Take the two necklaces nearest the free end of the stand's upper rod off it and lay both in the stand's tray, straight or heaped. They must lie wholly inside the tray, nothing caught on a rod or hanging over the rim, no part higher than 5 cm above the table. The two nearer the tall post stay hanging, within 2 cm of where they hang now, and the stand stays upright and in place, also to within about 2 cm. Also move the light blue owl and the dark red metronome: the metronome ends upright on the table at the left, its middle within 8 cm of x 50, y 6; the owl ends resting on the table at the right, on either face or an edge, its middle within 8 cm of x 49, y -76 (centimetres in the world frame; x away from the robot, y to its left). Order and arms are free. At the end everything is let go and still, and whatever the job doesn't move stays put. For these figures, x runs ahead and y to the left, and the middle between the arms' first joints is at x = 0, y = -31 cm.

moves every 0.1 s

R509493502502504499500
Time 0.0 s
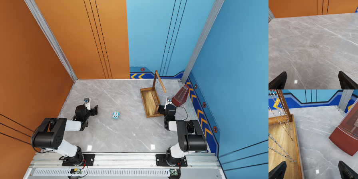C550 R560706378513543589599500485094 L404708380501544590600505496094

R517487503503509498500
R528477506506515497500
R537467509509519497500
R540462512511522496500
R538462512511523496500
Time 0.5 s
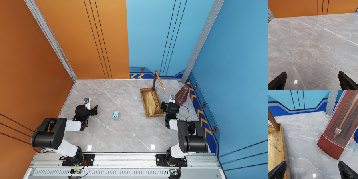C550 R570699380530537588595497469094 L404708380501544590600505496094

R534467510511524496500
R532471509510525496500
R531476508510526496500
R529476508510525496500
R526474508511524496500
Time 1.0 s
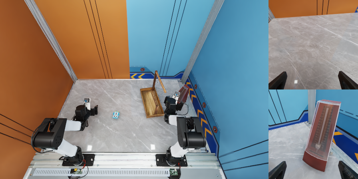C550 R580691384555527579583495444094 L404708380501544590600505496094

R525473507512523497500
R517479505510516498500
R510486501507511499500
R505491499505506500500
R502493501504504500500
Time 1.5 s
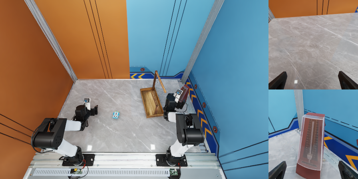C550 R585687385567521572574496433094 L404708380501544590600505496094

R501493502504503500500
R501493503504502501500
R500494503504502501500
R500496502
hold
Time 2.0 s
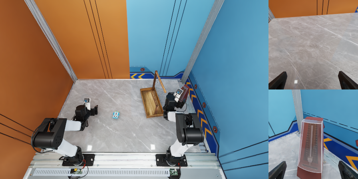C550 R585685386568518571572499431094 L404708380501544590600505496094

hold
hold
hold
R508501509
R516502517
R523503524
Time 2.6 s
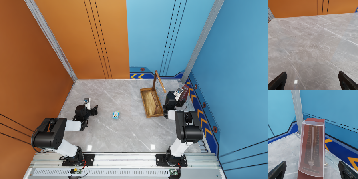C550 R588685389569518570571500430094 L404708380501544590600505496094

R524503523
R518502521499497499500
R512501517498496499500
R509502514498496499500
R509502512498497499500
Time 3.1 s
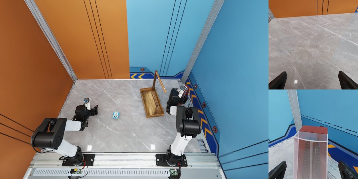C550 R595686396569518570571502429094 L404708380501544590600505496094

R508504510497497498500
R507504509497497498500
R507503508497497498500
R507502508498498499500
R507502508
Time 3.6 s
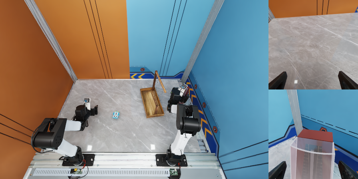C550 R598686399569518570571501430094 L404708380501544590600505496094

R505503505498498499500
R503504503497498499500
R502503501497498499500
R502503501497498499500
R502503500497498499500
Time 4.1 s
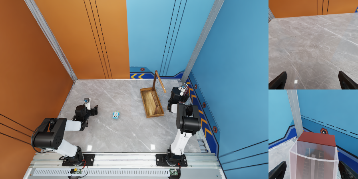C550 R598686400569518571572501430094 L404708380501544590600505496094

R502503500497498499500
R502503500497499499500
R500503500
R499503500
R500502500
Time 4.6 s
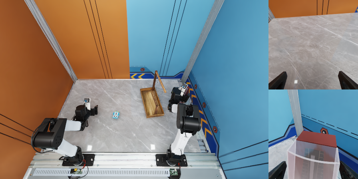C550 R599687400568519571572499431094 L404708380501544590600505496094

hold
hold
hold
hold
R500500500501500500460
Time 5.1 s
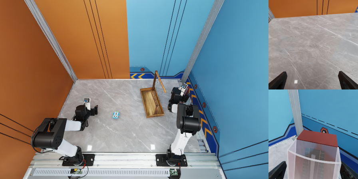C550 R599687400568519571573499431085 L404708380501544590600505496094

R500500500501500500460
R500500500501500500460
R499502500500500500460
R499502500500500500460
R499501500500500500460
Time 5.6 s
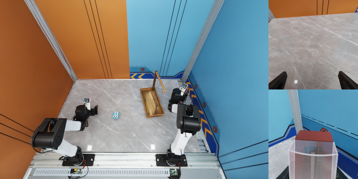C550 R599686400568518571572499431061 L404708380501544590600505496094

R500501499
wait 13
R501487502505500499490
R502473504510501498490
R500452505512501498490
R498431505515501498490
R493410504515500498490
R494412504516500498490
R495416504518500497490
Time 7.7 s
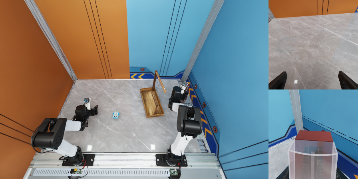C550 R598681401567520571573498432061 L404708380501544590600505496094

R498428504519501497490
R494419502517500498490
R494421502517500498490
R495419503519500497490
R497422503521500497490
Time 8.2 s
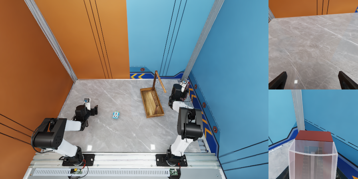C550 R596676401566521572574497432061 L404708380501544590600505496094

R490409502521496497490
R490413501520496497490
R491413502521497497490
R494418503522498497490
R496429503520499497490
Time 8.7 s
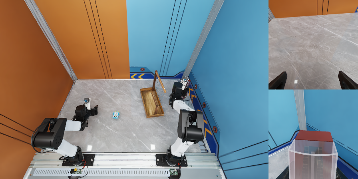C550 R595670401565520573575498434061 L404708380501544590600505496094

R487412501519494497490
R487412501520494497490
R488416500520495497490
R484412498519493497490
R477410498515490497490
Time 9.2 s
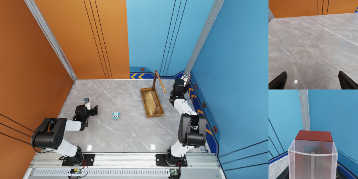C550 R591656402561515578579501438061 L404708380501544590600505496093

R479420498513491498490
R485429497514493498490
R483423494514492498490
R478415494512490497490
R480420494513491498490
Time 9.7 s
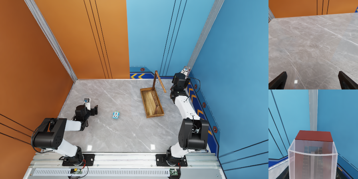C550 R585643403553514584585501447061 L404708380501544590600505496093

R484427492515493498490
R482421489515492498490
R476413490513489498490
R478418491514490498490
R483428490515492498490
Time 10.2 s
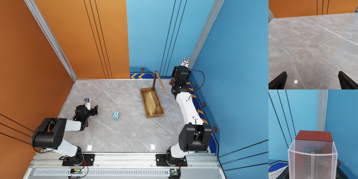C550 R578626404544510589589502455061 L404708380501544590600505496093

R477429488514490498490
R469422489512488498490
R472423489513489498490
R480432490515492499490
R472442492513489499490
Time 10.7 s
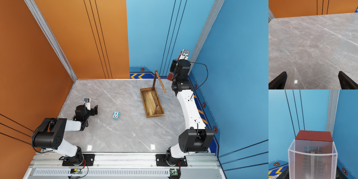C550 R570613403535506594594502465061 L404708380501544590600505496093

R459442492511486498490
R447439492512484498490
R458442492514487499490
R463453492513489500490
R465462494510490500490
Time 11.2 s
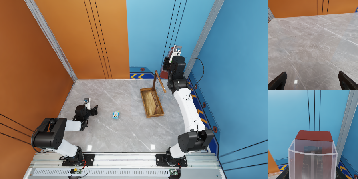C550 R554605403519505598598501481061 L404708380501544590600505496093

R473464494510493500490
R467466494510493502490
R464468493510494503490
R460470494510495504490
R470469494510497505490
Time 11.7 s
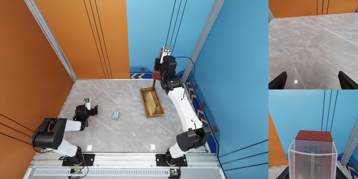C550 R538608404508509599600499492061 L404708380501544590600505496093

R473473494510498506490
R475476494510499507490
R471479494510499508490
R475478495510499508490
R474485498510498508490
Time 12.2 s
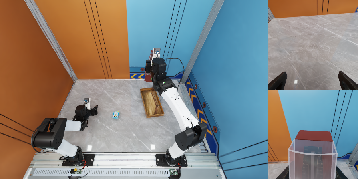C550 R525611403503511599600500497061 L404708380501544590600505496093

R475490500510499508490
R471493501510499509490
R476487500510499509490
R476486500511499510490
R477486500511500510490
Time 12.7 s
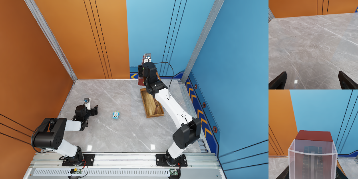C550 R513621404498515599600501501061 L404708380501544590600505496093

R473489500511500510490
R477485500511500510490
R476488501511500510490
R476489502510500511490
R472491502510500512490
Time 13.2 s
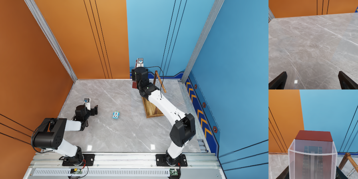C550 R502630405495517598600502505061 L404708380501544590600505496093

R478487501510500511490
R476489501510499511490
R476489502510500512490
R471491503510499512490
R476487502509499512490
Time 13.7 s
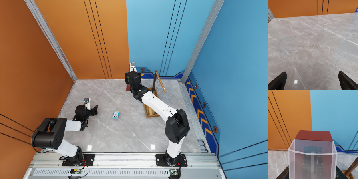C550 R490639406491518598600504509061 L404708380501544590600505496093

R475489501508499512490
R474490502508499512490
R470491503508499513490
R475486503508499513490
R473485503508498513490
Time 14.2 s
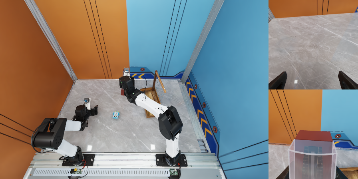C550 R478651406486523596599505513061 L404708380501544590600505496093

R472481504509499514490
R467479504510498515490
R472473504511499515490
R470473504512499514490
R469472505513500513490
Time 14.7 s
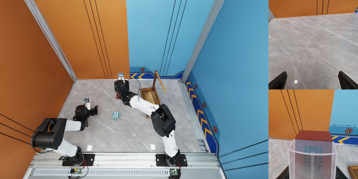C550 R467661406482525595598506517061 L404708380501544590600505496093

R465473507514501512490
R472469505513501512490
R471470505513500511490
R470469506514500510490
R464470508515500510490
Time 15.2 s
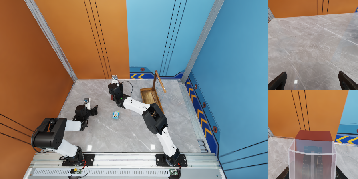C550 R454668408479522595598506520061 L404708380501544590600505496093

R471467506514500509490
R469471504514499508490
R469472504514499507490
R470470506515499508490
R474480505513500509490
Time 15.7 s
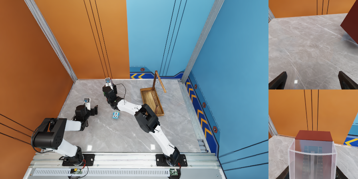C550 R442676409475518595597501525061 L404708380501544590600505496093

R478488504511501510490
R486493503509502508490
R492492503507502507490
R496487502506502506490
R498479503506502507490
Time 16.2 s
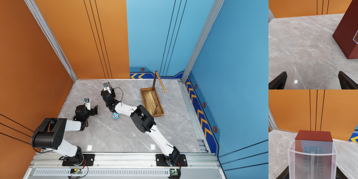C550 R437686409475520595597499526061 L404708380501544590600505496093

R498483502505502505490
R499487502504502504490
R499490501504501503490
R499493501503501503490
R499496501503501502490
R499500501502501501490
R499502500
R500504500501501500490
R500504500
R500504500
R500504500
R500504500
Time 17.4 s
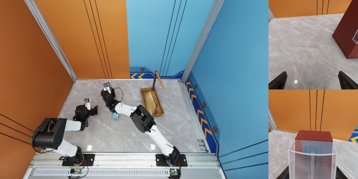C550 R437686409475519595597499526061 L404708380501544590600505496093

R500504500
R500503500
R500503500
R500503500
R500503500
R500503500
R500503500
R500503500
R500503500
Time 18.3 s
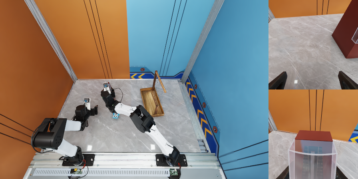C550 R437686409476518595597500525061 L404708380501544590600505496093

R500503500
R500503500
R500503500
R500502500
R500503500
R500502500
R500502500
R500502500
R500502500
R500502500
R500502500
R500502500
R500502500499500499534
R500502500499500499534
R500502500499500499529
hold
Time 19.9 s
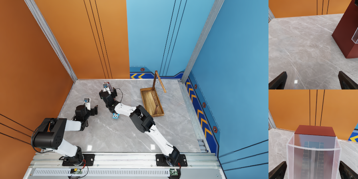C550 R437689409476520595597497525093 L404708380501544590600505496093

R500495500
R500493500
R500493500
R500494500
R500494500
R500494500
R500495500
R500495500
R500495500
R500495500
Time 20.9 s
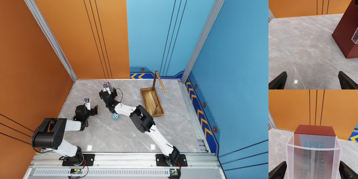C550 R437689409476520595597498525093 L404708380501544590600505496093

R500495500
R500495500
R500495500
R500495500
R500496500
R500496500
R500496500
R500496500
R500496500
R500497500
R500497500
R500497500
R500497500
R500497500
R500497500
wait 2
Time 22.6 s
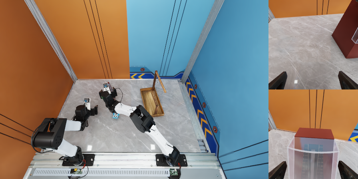C550 R437687409476519595597498525093 L404708380501544590600505496093

hold
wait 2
R503498488
R506496476
R510496463
R509495456
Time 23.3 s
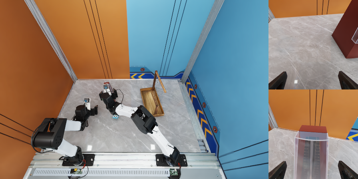C550 R439685402475520595597498526093 L404708380501544590600505496093

R510497455
R512504458497503501500
R514510461493506500500
R515518466486509499500
R516526467480512497500
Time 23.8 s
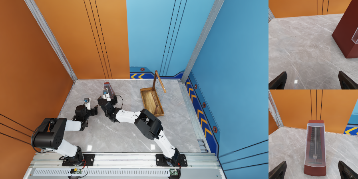C550 R441681385476524594597503524093 L404708380501544590600505496093

R518536468476513495495
R519540469474514494495
R522541468473514493495
R523541466473514492500
R525544465472514491500
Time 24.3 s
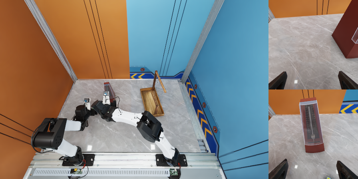C550 R443684375487548587599510509088 L404708380501544590600505496093

R524549464472513490500
R521551471477510488500
R521557472478509487495
R520557473479508486495
R518551474480507488500
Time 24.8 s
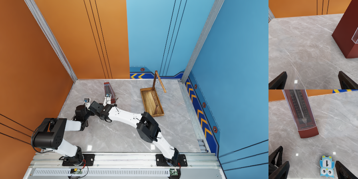C550 R446689366496566575599510496083 L404708380501544590600505496093

R516544478483506489500
R515541480485505489500
R514539482486504489500
R513539483487503489500
R513538483488503489500
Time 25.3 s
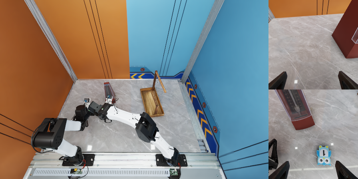C550 R448692362500575566599509490083 L404708380501544590600505496093

R512538483488503489500
R511536485489503490500
R511534487491502490500
R511532490493501489500
R510531492494500489500
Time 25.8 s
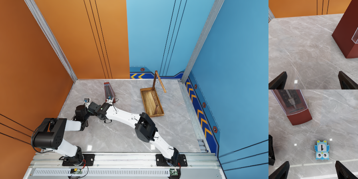C550 R449694359502579561599508487083 L404708380501544590600505496093

R509530493495500490500
R509530493495500490500
R508526494496500491500
R507518496497500493500
R505508498499500497500
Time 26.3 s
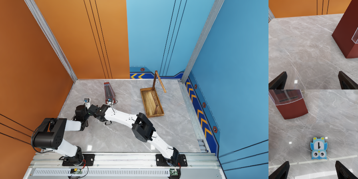C550 R451702358508581558599500487083 L404708380501544590600505496093

R503501500
hold
R500496501
R499495501
R499495501
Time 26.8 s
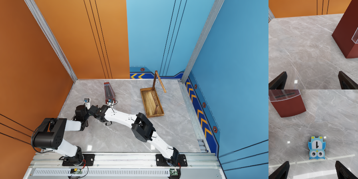C550 R452703357510582557599497487083 L404708380501544590600505496093

R499495501
R499495501
R499495501
R499494501
R500494501
R500494501
